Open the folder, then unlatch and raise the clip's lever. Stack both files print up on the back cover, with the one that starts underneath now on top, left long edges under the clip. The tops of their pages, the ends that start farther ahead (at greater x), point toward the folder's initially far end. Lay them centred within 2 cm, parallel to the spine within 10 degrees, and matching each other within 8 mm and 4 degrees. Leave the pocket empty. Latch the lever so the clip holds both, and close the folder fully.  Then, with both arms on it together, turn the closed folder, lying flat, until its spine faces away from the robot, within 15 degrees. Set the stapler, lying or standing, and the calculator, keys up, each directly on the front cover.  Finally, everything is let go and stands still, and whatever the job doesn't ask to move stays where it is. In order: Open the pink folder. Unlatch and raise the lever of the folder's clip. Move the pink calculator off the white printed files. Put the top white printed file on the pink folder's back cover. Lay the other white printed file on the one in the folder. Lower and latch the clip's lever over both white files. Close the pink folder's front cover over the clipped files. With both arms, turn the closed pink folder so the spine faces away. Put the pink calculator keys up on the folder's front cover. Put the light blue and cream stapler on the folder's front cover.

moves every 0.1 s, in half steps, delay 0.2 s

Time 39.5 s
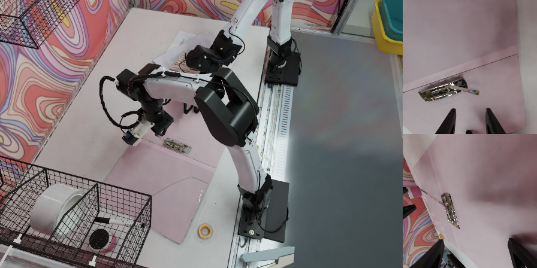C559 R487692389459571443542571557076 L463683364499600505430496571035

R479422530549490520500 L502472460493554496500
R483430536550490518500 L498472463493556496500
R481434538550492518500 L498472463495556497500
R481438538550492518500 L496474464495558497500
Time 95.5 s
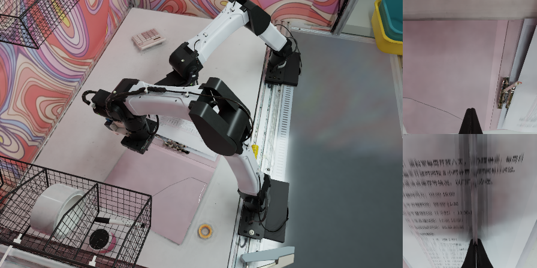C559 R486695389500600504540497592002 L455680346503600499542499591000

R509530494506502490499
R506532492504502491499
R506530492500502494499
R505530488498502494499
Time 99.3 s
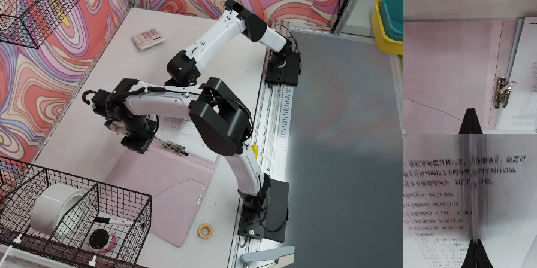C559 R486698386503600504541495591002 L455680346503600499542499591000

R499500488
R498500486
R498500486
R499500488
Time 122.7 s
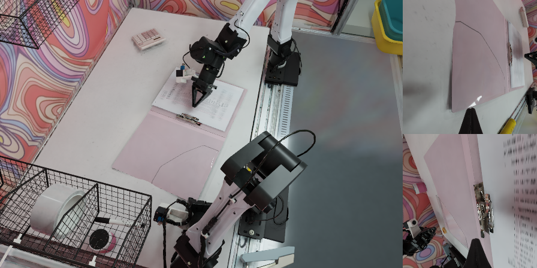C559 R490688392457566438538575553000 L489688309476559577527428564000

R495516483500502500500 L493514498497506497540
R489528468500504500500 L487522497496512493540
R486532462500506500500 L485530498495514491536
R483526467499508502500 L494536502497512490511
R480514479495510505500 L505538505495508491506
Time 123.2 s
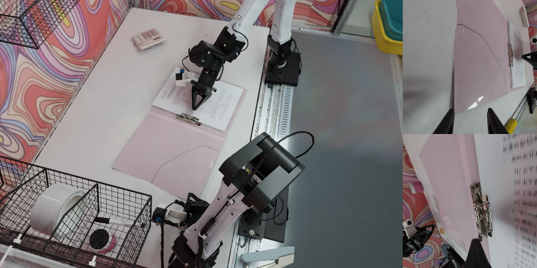C559 R490692389459567438539574555000 L487689308477560577529429564041

R477510485495510505500 L508536506496506493500
R483506490497508505500 L510532508496504493500
R488504493499508502500 L513532511497504490500
R493504496499506502500 L515530510499504490500
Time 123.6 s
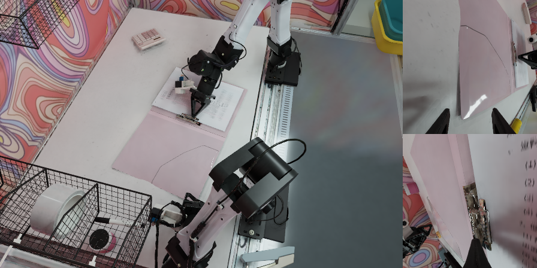C559 R489697386459567439540574555000 L485691308478560577531430564049

R495508497500506500500 L515530510499504490500
R498514501502506499500 L518530512499504490500
R501514502501506498500 L518528512499504490500
R501514502501506498500 L518524512499504490500
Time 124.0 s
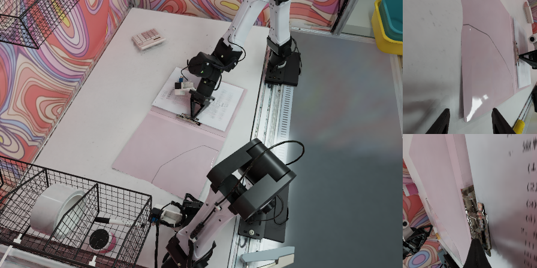C559 R489698386458567439540574554000 L485693308478561576531430564049

R503514503503506497500 L515522510499504490500
R503514503503506497500 L515522510499504490500
R503514505503506495500 L515522510501504489500
R503514505503506495500 L517520510501504489500
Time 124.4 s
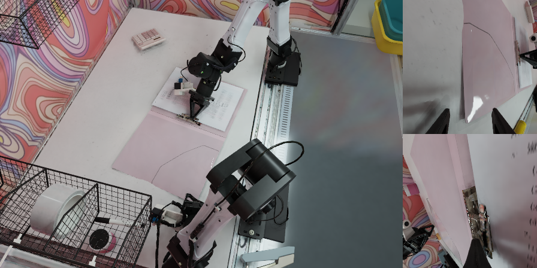C559 R488698386458567438539575554000 L486693308478561576531430565049

R505514505503506495500 L515516508499504490500
R505514505503506497500 L509510504498502494500
R505514505503504497500 L504506501
R506514507
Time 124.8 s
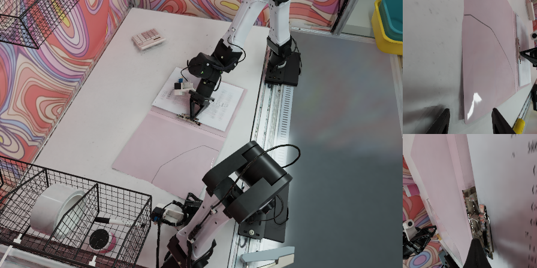C559 R488698385457567439540575553000 L487696309481561577529429564049

R506512507
R508512508
R508512508
R508512506
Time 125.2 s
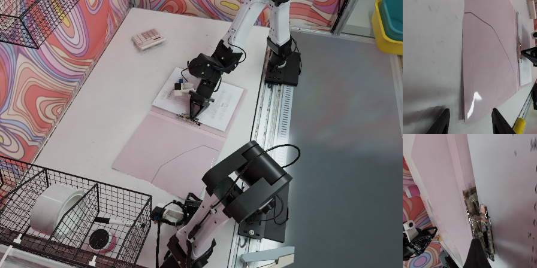C559 R488698385457566439540575553000 L487696310482562577529429564049

R508510506
R506510507
R508510506
R508510506
R508510506
R508510506
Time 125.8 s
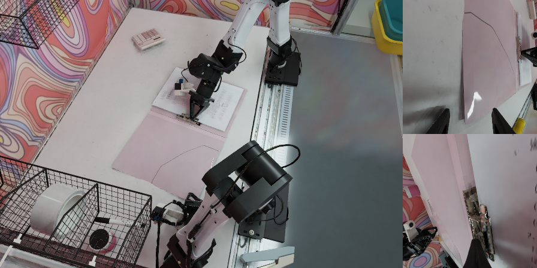C559 R488698385456566439540575553000 L487696310482561577529429564049

R506510507
R506510507503500495500
R506510507503500495500 L507502511
R506510507 L513502524
R506510507 L514502529
R506510507 L512502530494504502500
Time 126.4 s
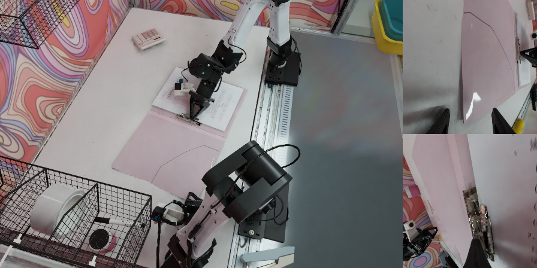C559 R488698385456566439540575553000 L488696311481560578528428563049

R506510507 L506502523494504502500
R505510505 L504502524494502502500
R505510505 L505502526
R505510505 L505502528
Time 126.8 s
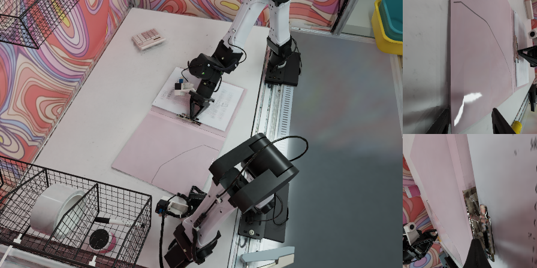C559 R488698385456566439540575553000 L490696315481560578528428563049

R505508505 L501482518
R505510505 L494462510
R507510504 L494436510499498502500
R507510504 L495412514502496506500
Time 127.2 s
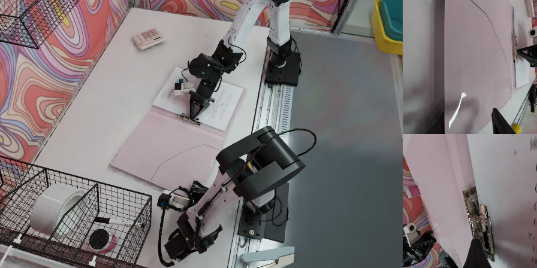C559 R488698385456566439540575553000 L491696319482561577528428564049

R507510504 L498390523505492509500
R505508505 L501378533509490510500
R505510505 L506374544512492507500
R505510505 L508370554513494503500
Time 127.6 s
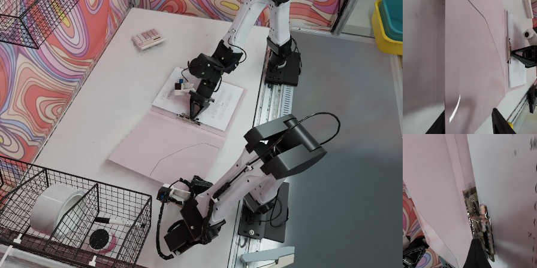C559 R488698385456566439540575553000 L492686320480564574529432567049

R505510505 L513370565515494500500
R507508504 L516368574516494500500
R507508504 L523370585516492500500
R507508504 L524372591516492500500
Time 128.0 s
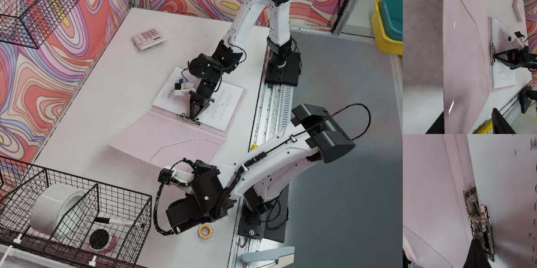C559 R488698385456566439540575553000 L494671327478565573531434568049

R505508505 L523380601516490500500
R505508505 L515388604515488500500
R505508505 L505406594511484501500
R505508505 L488416578510478506500
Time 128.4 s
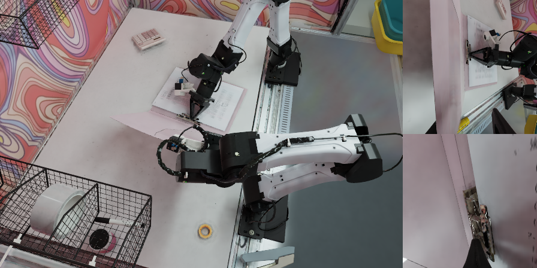C559 R488698385456566439540575553000 L501656342482563575533432565049

R507508504 L473426563510474508500
R505508505 L466430542512476513500
R505508505 L467428538515480519500
R505508505 L471430539516484521500
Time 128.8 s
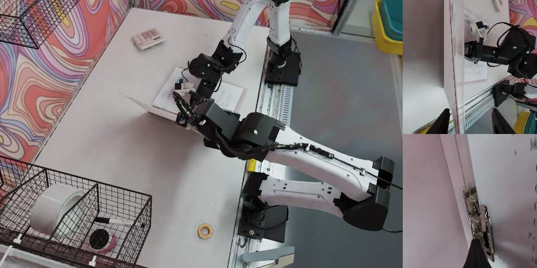C559 R488698385456566439540575553000 L507652354486566574528431567049

R505508505 L478432541516490521500
R505508505 L479432539516492523500
R507508504 L476432533516492523500
R505508505 L478430533518494522500
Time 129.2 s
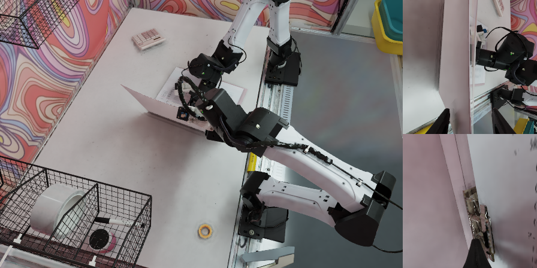C559 R488698385456566439540575553000 L506651358483567572524432569049

R505508505 L478428533518496522500
R505508505 L480426534518496522500
R505508505 L482426534520498521500
R505508505 L481428528520498521500
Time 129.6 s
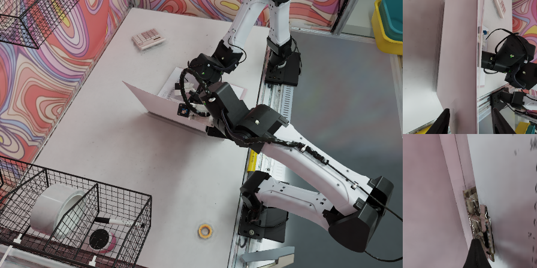C559 R488698385456566439540575553000 L506651361481568571523433571049

R505508505 L479428522520498521500
R505508505 L480430520520500521500
R505508505 L483428521520500521500
R505508505 L485430521522502521500
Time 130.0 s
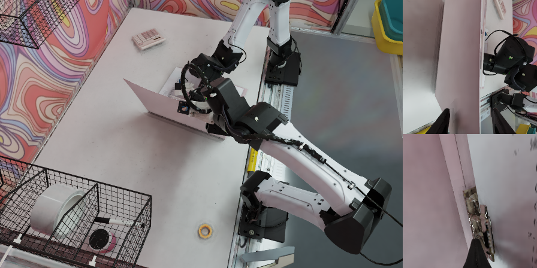C559 R488698385456566439540575553000 L506650362480568570522433571049

R505508505 L485430521522502521500
R505508505 L486438518519502518500
R507508504 L491458513514502513500
R505508505 L496478507508502508500
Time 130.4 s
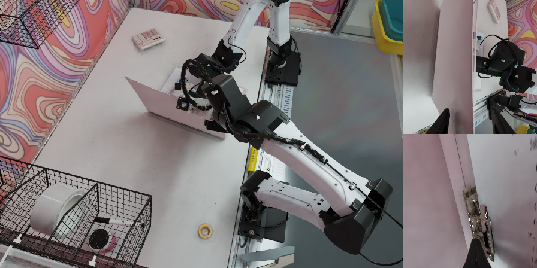C559 R488698385456566439540575553000 L505647363478566572524432569049

R507508504 L501492504
R505508505
R505508505 L504502501
R507508504 L504504499
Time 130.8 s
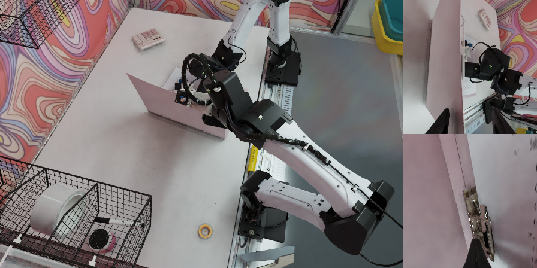C559 R488698385456566439540575553000 L503642365474560576528430565049

R505508505 L502506499
R505508505 L502506499
R505508505 L502506499
R505508505 L502506499
R505508505 L502506499
R505508505 L502506499
R507508504 L501506498
R505508505 L501506498
R505508505 L501506498
R505508505 L501506498
R505508505 L499506498
R505508505 L499504498
R505508505
R505508505
R502480501501500498500
R500450500500500500500
R498424515495500503500
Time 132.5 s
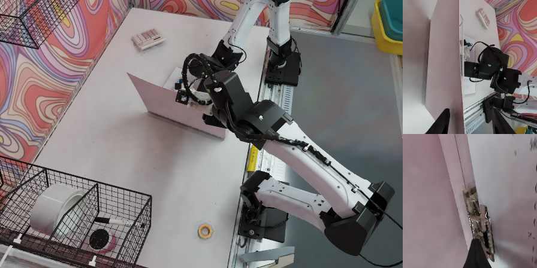C559 R488698385456566439540575553000 L504642365475559576529429565049

R492400523489500511500
R480376526479498520500
R471356522472496528500 L509500516
R467346515468492534500 L515498531
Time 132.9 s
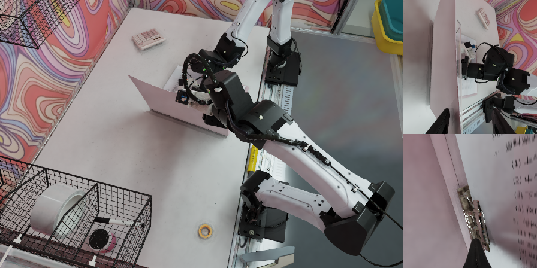C559 R492696391459572444547569555000 L504642365475559576529429565049

R472346512468488535500 L518492545
R476346513468486535500 L509488549502492501500
R479346514468486535500 L501484551503488503500
R479344514469486537500 L495476551507486504500
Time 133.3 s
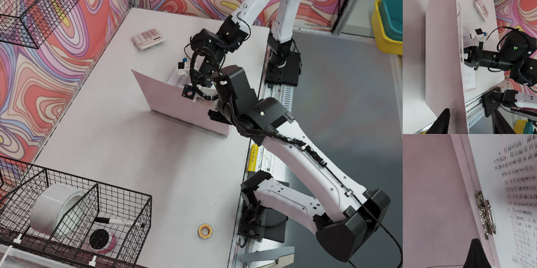C559 R490684399454567441546574548000 L509643369480561576532430564049

R481342515469484539500 L493470552510484506500
R481340515472484541500 L493464550512484507500
R479334516472484541500 L493464552512486507500
R480352501475484540500 L488458539515486508500
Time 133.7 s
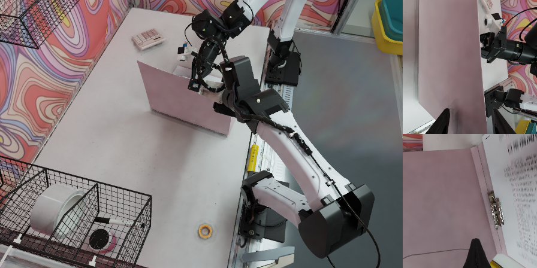C559 R489672406451560436544580541000 L513647376482566573530433568049

R478370487480484541500 L484460533514486507500
R482392478483484538500 L485462529514488507500
R487410491485486537500 L506462521503492505500
R492418508487486537500 L524462512495496503500
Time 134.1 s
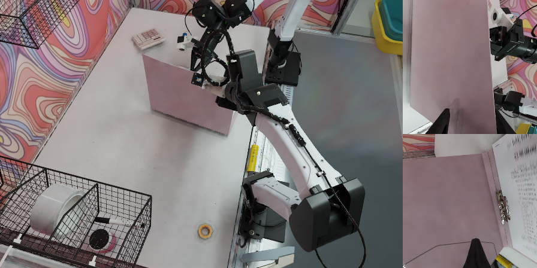C559 R489665410450555433543583536000 L514647381480565573530433568049

R501436527488486539500 L532472504486498502500
R509452541488488539500 L531496492479496499500
R513468542493486535500 L523520486474496497500
R508470537495484536500 L519530485474494497500
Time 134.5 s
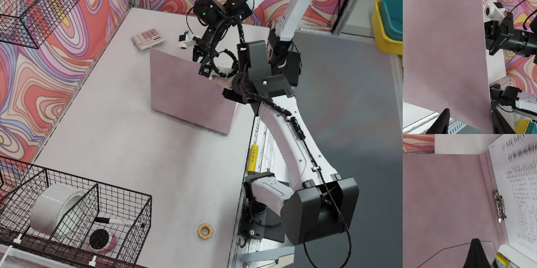C559 R491667415450554432543583535000 L520644384482567572533435569049

R500462529498482538500 L511522487479494499500
R500474525501480535500 L510518491482496501500
R500486525503480532500 L507518496482496501500
R497490521502482531500 L506516498484496500500
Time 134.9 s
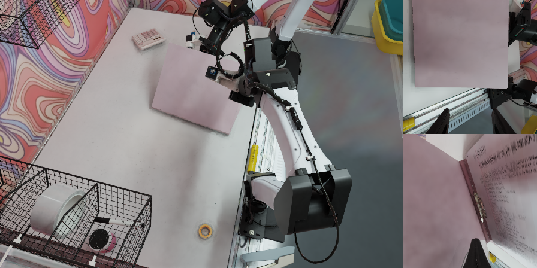C559 R495674423451556433545582535000 L524649382486576563533443576049

R496504522503482528500 L506518498482498501500
R494512522505482526500 L507520496482498501500
R489508520505484526500 L506518498484498500500
R487512522505484528500 L508526498482500501500
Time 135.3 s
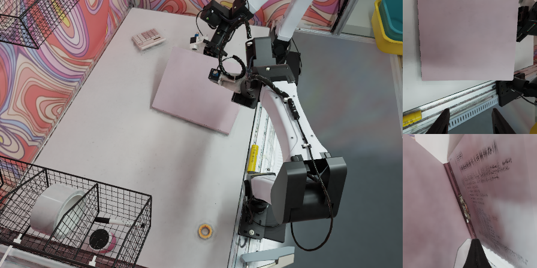C559 R500683430454560435547579540000 L527655381489583554534452581049

R483516523505484528500 L510532497477500500500
R476498517502486531500 L506520498484500500500
R469488517499486535500 L508524498481500499500
R464482520498486540500 L508528498479502499500
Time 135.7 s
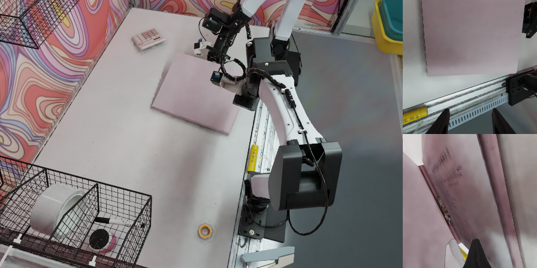C559 R505694435459566437551574544000 L529661381491589545535461585049

R471476539496488538500 L512540499474504497500
R481468553496488538500 L514546496470506496500
R464448551512486528500 L514546496472506495500
R444426532522480521500 L514544496472508495500
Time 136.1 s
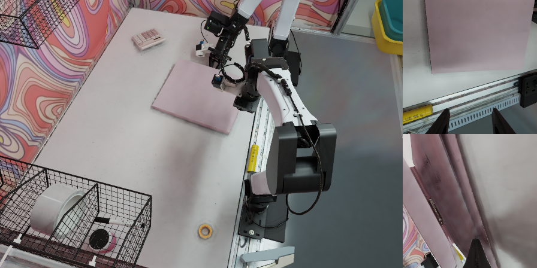C559 R506698439459565436549575544000 L530667381493593537536468588049

R410416512533476516500 L511544495472508495500
R396424507542480509500 L511546495470508496500
R397444503544484503500 L509546494470510496500
R399460502543490497500 L509548494468510496500
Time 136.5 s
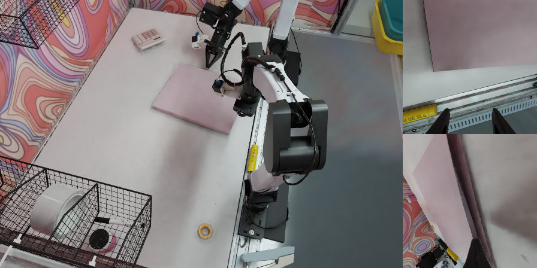C559 R503695446461570440548571552000 L532676381497597523538480590049

R398468505544494494500 L506548490468510496500
R393466504543496497500 L504548491468508496500
R388464501543496499500 L501530489477506498500
R390466499543496499500 L499512488484504500500
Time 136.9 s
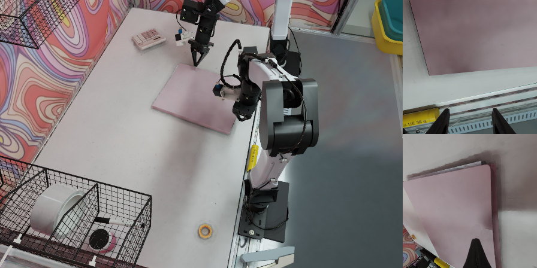C559 R490691445475586456547551573000 L534686381501600507543493590049

R417468500530498502500 L499498488490500501500
R423470500526500503500 L497494490492500502500
R430470500523500502500 L497494488492498502500
R418468495522500506500 L497496488492498502500
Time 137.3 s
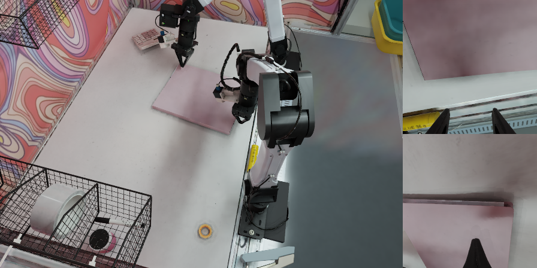C559 R478691444484595474546530584000 L534689381503600502545497589049

R429466490515498510500 L497496488492498502500
R442470491511498511500 L497500490492498502500
R442472493509500510500 L497502495
R437474490507500512500 L497502497
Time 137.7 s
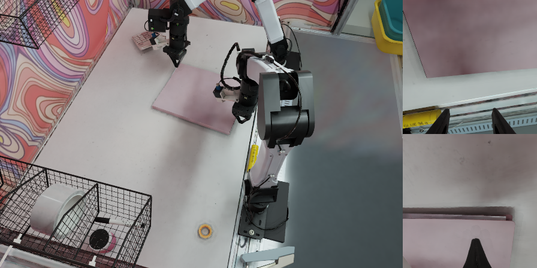C559 R472691444490599487546516587000 L534688381503600500545498589049

R439474487506500513500 L498502499
R443472486506498513500
R443472486506500515500
R440472485504500515500
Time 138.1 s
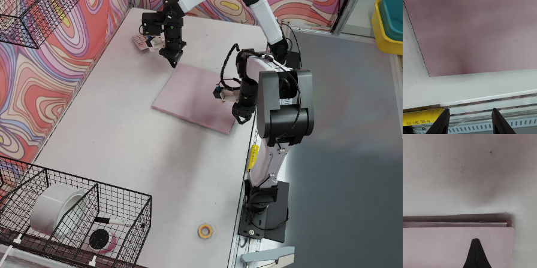C559 R469692444494600493545509589000 L534688380503600498545501589049

R444472486502500516500
R449472487500500516500
R456470489496500518500
R457470487494500518500
